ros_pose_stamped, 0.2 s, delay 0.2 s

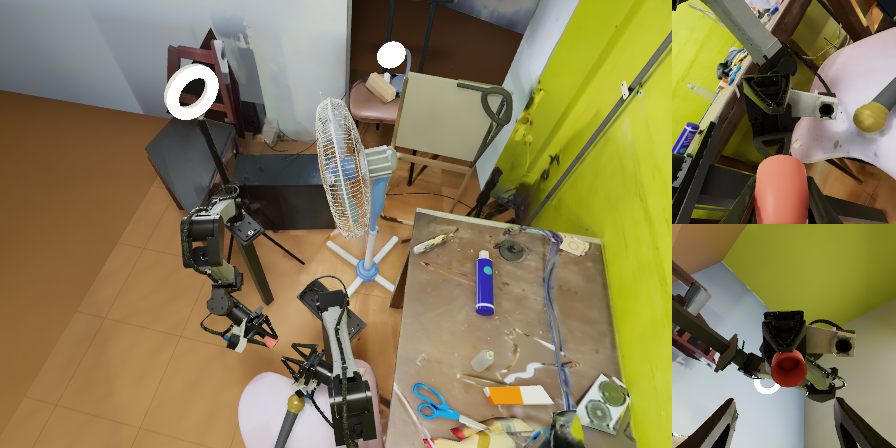R -164 -227 -31, -29 95 8, -70 -27 66, 70. L -179 -163 -19, 15 -96 -23, -67 7 -74, 34. Camera -278 -524 1127, 38 37 -85, 70 -71 0
right_pose: {position: {x: -0.1636, y: -0.2274, z: -0.0310}, orientation: {x: -0.369, y: 0.568, z: 0.708, w: 0.201}}
right_gripper: {position: 0.0697}
left_pose: {position: {x: -0.1791, y: -0.1628, z: -0.0188}, orientation: {x: 0.330, y: -0.712, z: 0.597, w: 0.168}}
left_gripper: {position: 0.0342}

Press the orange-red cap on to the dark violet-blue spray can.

right_pose: {position: {x: -0.1840, y: -0.2767, z: 0.0175}, orientation: {x: -0.434, y: 0.644, z: 0.586, w: 0.231}}
right_gripper: {position: 0.0698}
left_pose: {position: {x: -0.1603, y: -0.1435, z: 0.0357}, orientation: {x: 0.465, y: -0.652, z: 0.553, w: 0.230}}
left_gripper: {position: 0.0000}
